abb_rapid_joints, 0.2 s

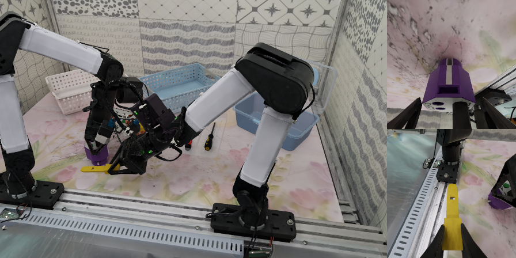R joints 73 80 31 9 -21 -17, 46 56 100, -15 80 -59, 98 17 -1, 23. L joints -48 96 63 -73 -9 23, 164 162 78, -11 30 -95, -95 -32 1, 85. Camera -486 -237 638, 80 13 -59, 16 -99 0
T_ROB_R: MoveAbsJ [73.5,79.6,31.3,9.5,-21.3,-17.3], vmax, fine, tool0;
T_ROB_R: g_MoveTo 23.0;
T_ROB_L: MoveAbsJ [-47.5,96.3,63.1,-73.5,-8.5,22.8], vmax, fine, tool0;
T_ROB_L: g_MoveTo 84.7;

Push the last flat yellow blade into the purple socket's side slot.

T_ROB_R: g_MoveTo 11.3;
T_ROB_L: MoveAbsJ [-47.2,98.0,61.8,-70.6,-8.5,22.7], vmax, fine, tool0;
T_ROB_L: g_MoveTo 85.6;
